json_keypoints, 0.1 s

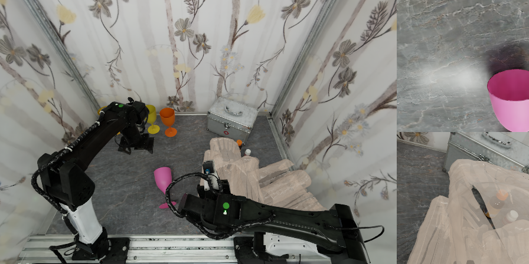R 205 -126 234, 92 -11 -36, -1 -96 27, 5. L 339 187 175, -1 -1 -100, 3 -100 1, 94. Camera -55 -62 797, 63 -1 -78, -1 -100 0
{"right": {"points": [94.0, -113.4, 278.0, 205.1, -114.3, 231.0, 204.9, -138.5, 237.7]}, "left": {"points": [340.6, 188.8, 294.7, 340.9, 130.4, 175.5, 337.4, 244.1, 174.0]}}

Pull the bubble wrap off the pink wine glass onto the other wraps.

{"right": {"points": [92.2, -95.5, 226.4, 201.9, -97.8, 176.7, 200.5, -117.7, 178.5]}, "left": {"points": [313.9, 146.2, 283.1, 321.1, 84.6, 165.7, 298.0, 195.9, 161.0]}}
